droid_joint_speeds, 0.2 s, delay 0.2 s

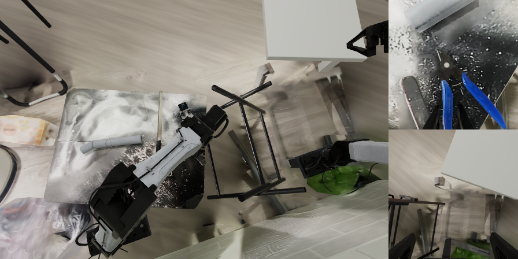R joints -12 77 98 -83 -6 -10, 280 -442 320, 48 1 -88, 0 -100 -1, 95. L joints -60 126 90 -49 -15 -65, 254 47 18, 28 5 -96, 9 -100 -2, 23. Camera 101 90 749, 22 -7 -97, -32 -95 0

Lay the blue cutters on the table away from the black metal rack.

[0.00, 0.00, 0.00, 0.00, 0.00, 0.00, 0.00, 0.00, -0.02, -0.02, 0.02, 0.01, 0.01, 0.98]
